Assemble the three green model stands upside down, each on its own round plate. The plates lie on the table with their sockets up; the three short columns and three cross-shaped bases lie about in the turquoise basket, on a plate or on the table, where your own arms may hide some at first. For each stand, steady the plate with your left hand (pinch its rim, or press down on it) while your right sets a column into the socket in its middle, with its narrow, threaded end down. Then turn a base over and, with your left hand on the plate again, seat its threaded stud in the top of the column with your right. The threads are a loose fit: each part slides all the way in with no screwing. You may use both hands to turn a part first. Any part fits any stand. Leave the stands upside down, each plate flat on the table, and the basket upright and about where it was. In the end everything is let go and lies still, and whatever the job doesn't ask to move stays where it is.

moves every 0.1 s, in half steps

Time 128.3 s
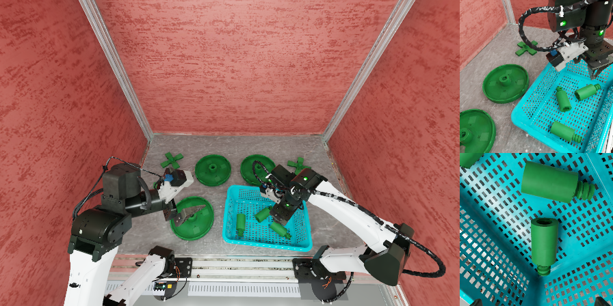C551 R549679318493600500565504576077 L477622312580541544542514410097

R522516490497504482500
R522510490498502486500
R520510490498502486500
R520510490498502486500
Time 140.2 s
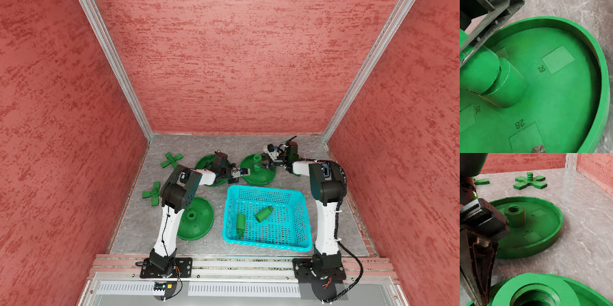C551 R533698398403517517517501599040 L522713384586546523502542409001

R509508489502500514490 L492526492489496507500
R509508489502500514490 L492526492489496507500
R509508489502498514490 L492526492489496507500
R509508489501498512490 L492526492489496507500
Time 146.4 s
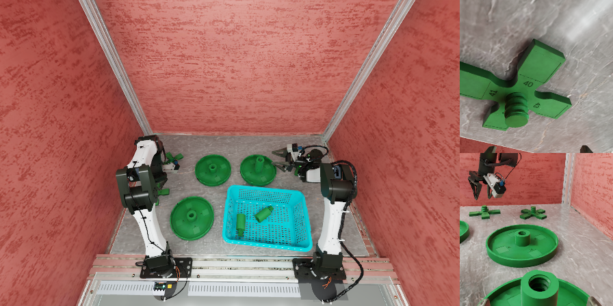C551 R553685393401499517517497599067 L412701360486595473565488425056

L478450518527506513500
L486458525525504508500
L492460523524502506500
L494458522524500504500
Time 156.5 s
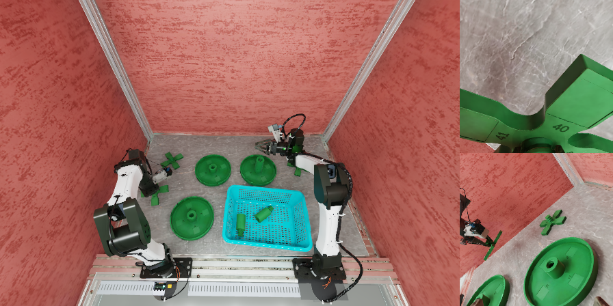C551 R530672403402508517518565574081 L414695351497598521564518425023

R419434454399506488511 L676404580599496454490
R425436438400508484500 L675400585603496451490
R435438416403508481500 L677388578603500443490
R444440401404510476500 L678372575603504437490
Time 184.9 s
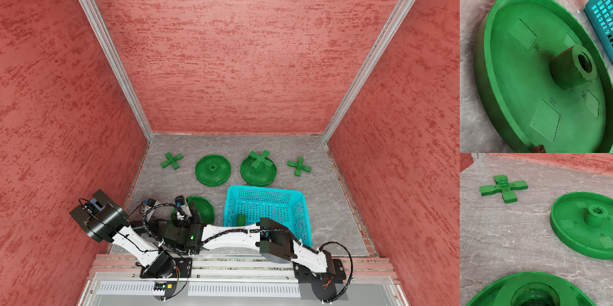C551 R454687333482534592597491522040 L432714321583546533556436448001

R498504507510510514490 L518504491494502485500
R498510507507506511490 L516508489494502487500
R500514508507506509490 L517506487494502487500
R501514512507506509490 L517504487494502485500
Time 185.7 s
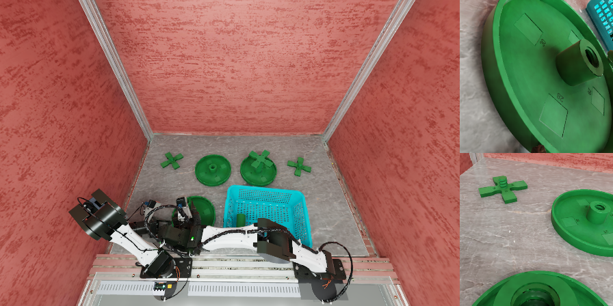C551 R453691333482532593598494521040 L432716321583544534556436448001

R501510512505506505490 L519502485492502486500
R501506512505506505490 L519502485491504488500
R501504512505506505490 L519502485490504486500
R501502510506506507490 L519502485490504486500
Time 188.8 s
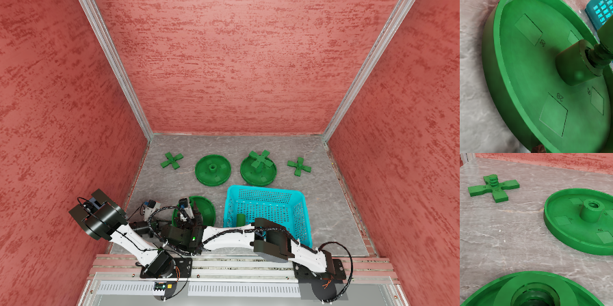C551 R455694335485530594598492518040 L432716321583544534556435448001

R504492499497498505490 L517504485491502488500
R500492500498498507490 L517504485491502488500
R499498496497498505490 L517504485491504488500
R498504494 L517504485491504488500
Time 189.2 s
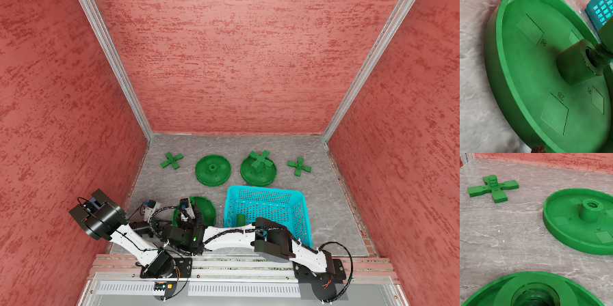C551 R456694335485530594598493518040 L432716321583544534556435448001

R498508494 L519504485491502488500
R500512494498498501490 L519504485491502488500
R500516494 L517504485491502488500
R503520495499498496490 L517504485491502488500
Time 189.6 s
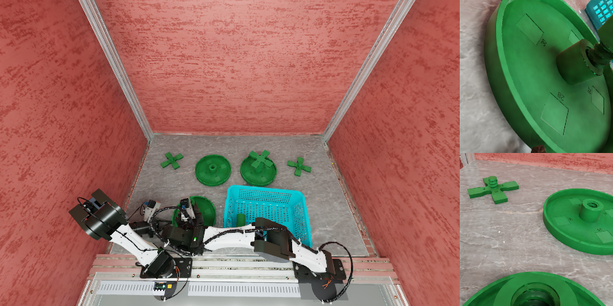C551 R456694335485529594598494518040 L432716321583544534556435448001

R503522497 L517504485491502488500
R504526501498498494490 L517504485491504488500
R502526501499498496490 L517504485491504488500
R501526502 L519504485491502488500
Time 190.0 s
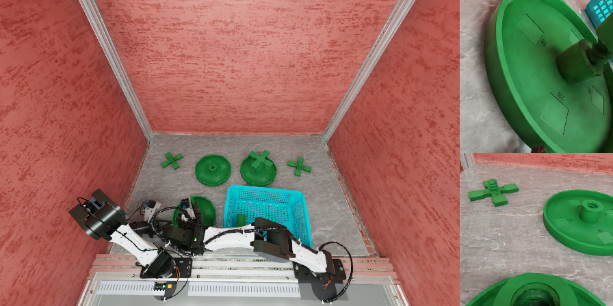C551 R456695336485528595598495517040 L432716321583544534556435448001

R499524502499496498490 L519504485491502488500
R494520502 L517504485491502488500
R492518494505496503490 L517504485491502488500
R491512490508496506490 L517504485491502488500
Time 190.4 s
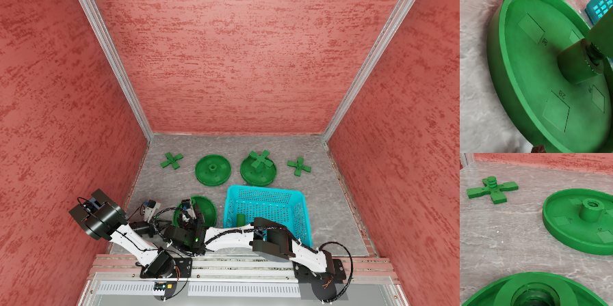C551 R457697336484527595598494518040 L432716321583544534556435448001

R492512488513498509490 L517504485491504488500
R492512486515498508490 L517504485491504488500
R494512487514498506490 L519504485491502488500
R496512485514498505490 L519504485491502488500
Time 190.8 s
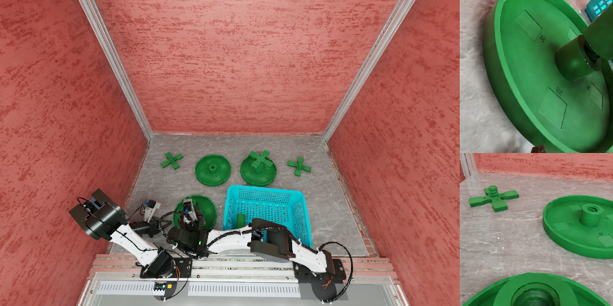C551 R457697336483521596598497518040 L432716321583544534556435448001

R495512483516500504490 L517504485491502488500
R495512483516500506490 L517504485491502488500
R495514483516500506490 L517504485491502488500
R495520481514500505490 L519504485491504488500
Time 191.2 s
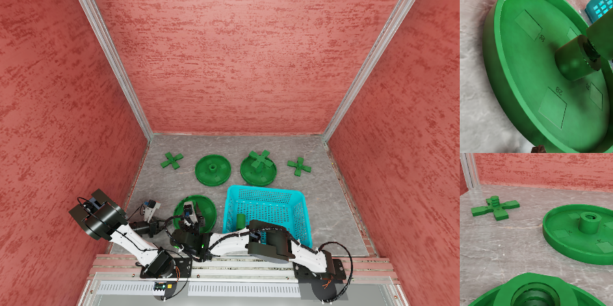C551 R457697335483512598598498517040 L432716321583544534556435448001

R495522483514500505490 L517504485491504488500
R495522483512500505490 L517504485491502488500
R497522482512498505490 L517504485491502488500
R495522483512498505490 L519504485491502488500
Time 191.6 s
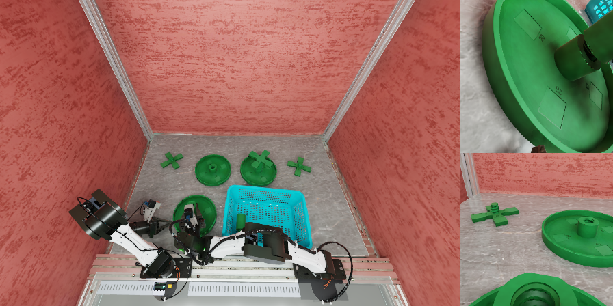C551 R457697334484506598599498516040 L432716321583544534556435448001

R495522483509498504490 L519504485491504488500
R495522483509498504490 L517504485491502488500
R496520485505496503490 L517504485491502488500
R496520485502496501490 L517504485491502488500
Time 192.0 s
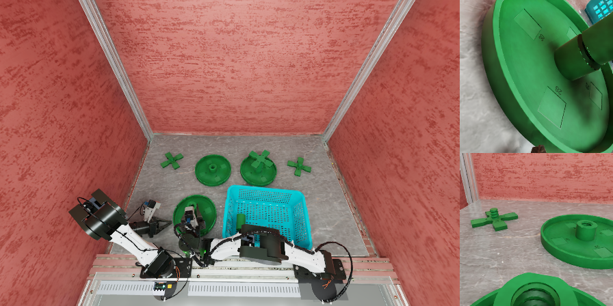C551 R458698334485502599599499515040 L432716321583544534556435448001

R494520485 L519504485491504488500
R492520486 L517504485491504488500
R492522486 L519504485491502488500
R492522486 L517504485491502488500
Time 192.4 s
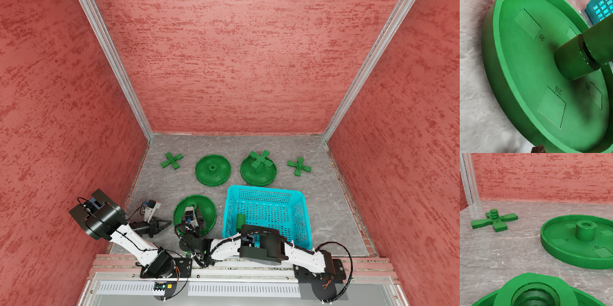C551 R458698333484501599599500516040 L432716321583544534556435448001

R492520488 L517504485491502488500
R495516491 L517504485491502488500
R496508495 L519504485491504488500
R497508497 L519504485491504488500
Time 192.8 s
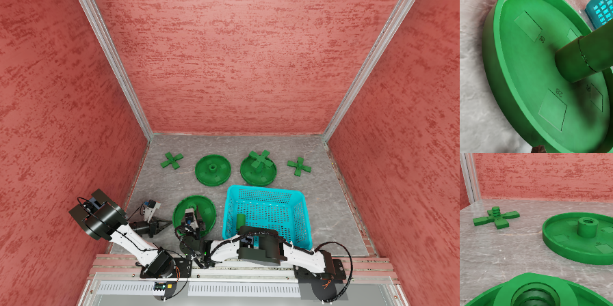C551 R457699332484501599599500516040 L432716321583544534556435448001

R497508497 L517504485491502488500
R497508497 L517504485491502488500
R498506499 L519504485491502488500
R498506499 L519504485491504488500
R498506499 L517504485491502488500
R499506498 L517504485491502488500
R499506498 L519504485491502488500
R498506499 L519504485491504488500
R499506498 L517504485491502488500
R499506498 L517504485491502488500
R499506498 L517504485491502488500
R499506498 L517504485491504488500
R499506498 L517504485491504488500
R499506498 L519504485491502488500
R499506498 L517504485491502488500
R499506498501498498517 L519504485491502488500
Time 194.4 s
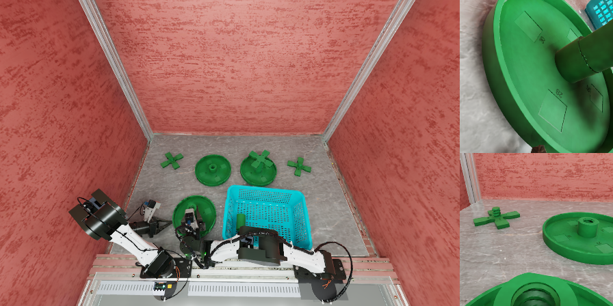C551 R457699332484501599599500516040 L432716321583544534556435448001

R499506498501498498517 L517504485491502488500
R499506498501498498516 L517504485491502488500
R502486506 L517504485491502488500
R502464514501506512500 L517504485491504488500
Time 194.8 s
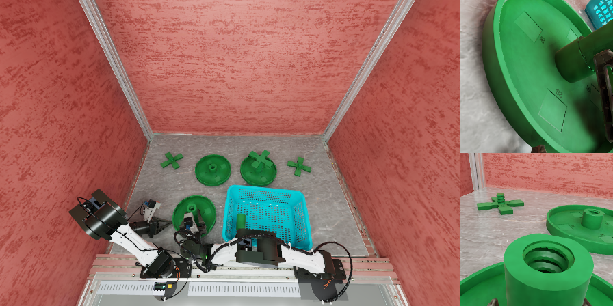C551 R457705330480503598598493520055 L432716321583544534556435448001

R502462516502506514500 L517504485491504488500
R501462512502506514512 L519504485491504488500
R501464510502504514512 L517504485491502488500
R500468508501504512507 L517504485491502488500
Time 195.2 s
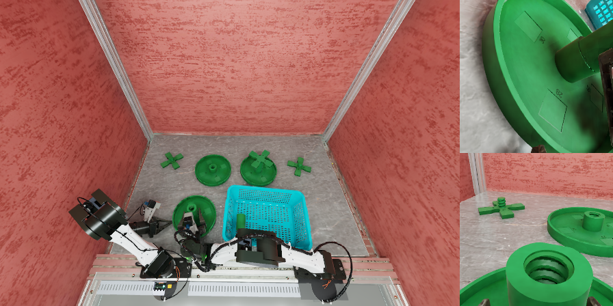C551 R457704330481502598598496519067 L432716321583544534556435448001

R502474508500504508500 L517504485491502488500
R501478504500502506500 L519504485491502488500
R502482501 L519504485491504488500
R504482499499502502500 L511500493496502493500
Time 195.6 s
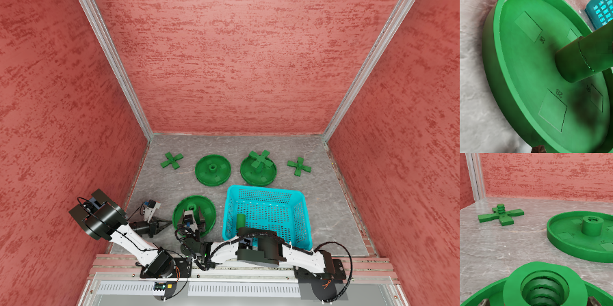C551 R456701331481501598598499519067 L432716321583544534556435448001

R506486498499504502500 L502496501499500498500
R506486486 L501488498
R508482475497504497500 L501480496497500497500
R507474459497500497500 L498464494492498492500
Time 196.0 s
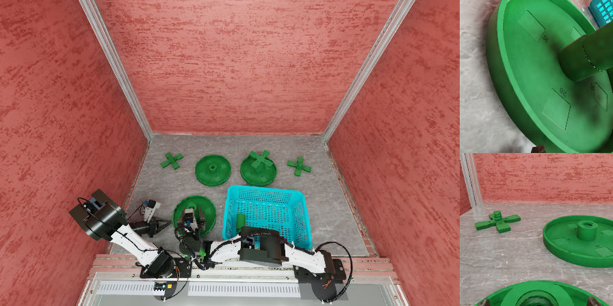C551 R458696331485501599599502515067 L431716322582546534557438447001

R508466446 L500448492488496487500
R503438443493482519500 L491432529496484507500
R503420449488468539500 L488422563504474528500
R512406476485462558500 L490418592515472548540
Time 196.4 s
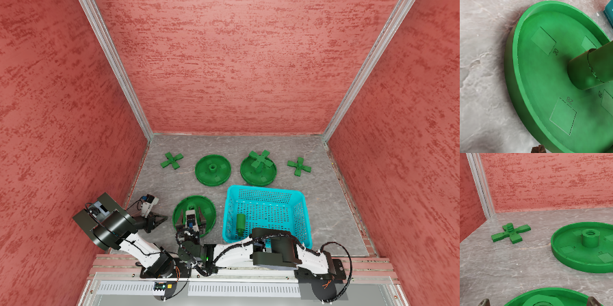C551 R459684324480501598597511520067 L428711325575555538566446448001

R515400496482458571500 L498424604521472552540
R519424501481454576500 L481442621516464550538
R520446505481452576500 L460456640512458553517
R521468502482450578500 L440462658508442545509
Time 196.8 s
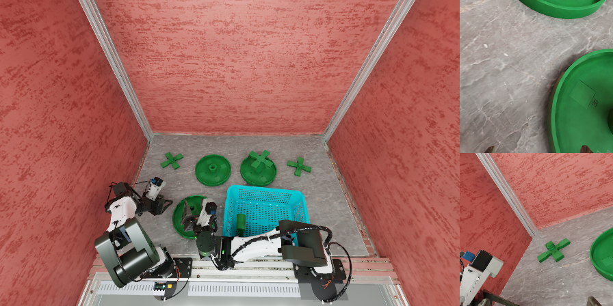C551 R466665325461497592577553535067 L428700344545572553585483450057

R520474499484448579500 L427454671511432541500
R521472492489448580500 L419442682514416527500
R522466490491450581500 L420444684513406517500
R520472488495456574500 L436458675512410507500
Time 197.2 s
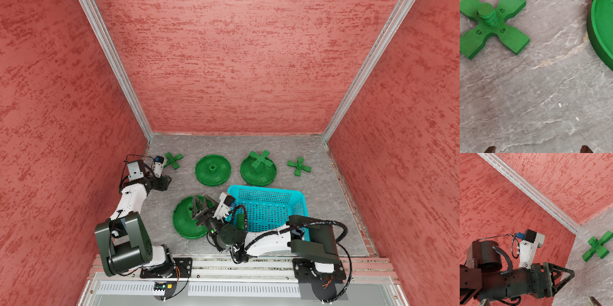C551 R472660327448485584545579542067 L421694370514574565598500479057

R519478486497462563500 L452468667513416501500
R511492489500470544500 L469478629512438499500
R505506488501478525500 L482484594512456499500
R497516488501484510500 L485488550508472500500
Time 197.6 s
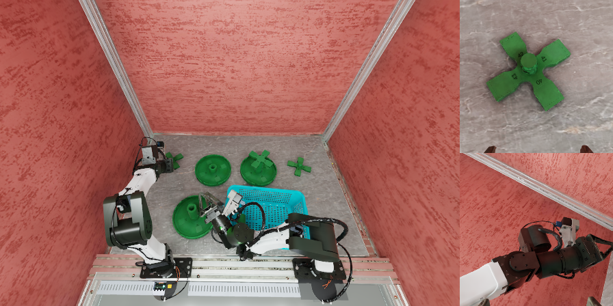C551 R476655328445472579519588544067 L419692389496572569600500506057

R492524488501486502500 L488488530506484500500
R489530491501488496500 L489490522504490501500
R487534491502490491500 L493490519504494501500
R488534493502492491500 L495492518
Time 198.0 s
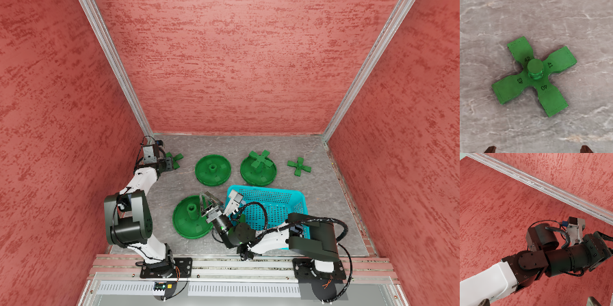C551 R476654327445470578515588545067 L418691390493571570599499511057

R487536491501492489500 L497492518
R488534493501494489500 L498494515
R488532495500496492500 L501496510
R491524498500498494500 L501500504
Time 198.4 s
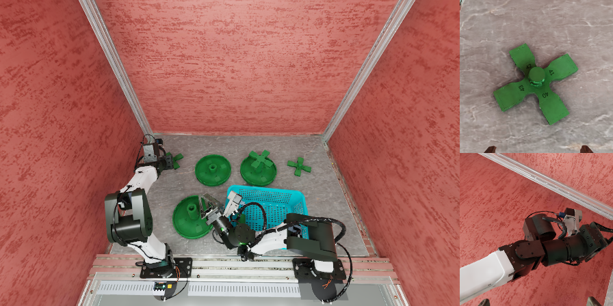C551 R475658326442471576517587546067 L418691392492570571599499512057

R496514499
hold
hold
hold
L497502511502500501500
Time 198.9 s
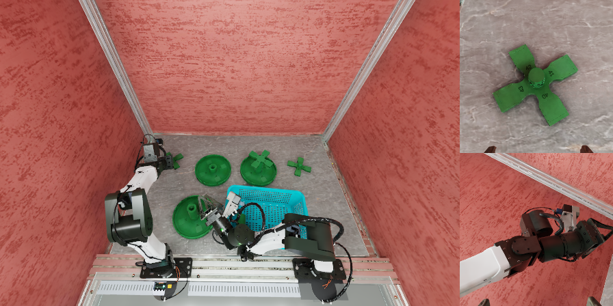C551 R475659326441472576517587546067 L418691392492570571599500512057

L496502522504500501500
L490530555
L483554583507500502500
L483586598502500501500
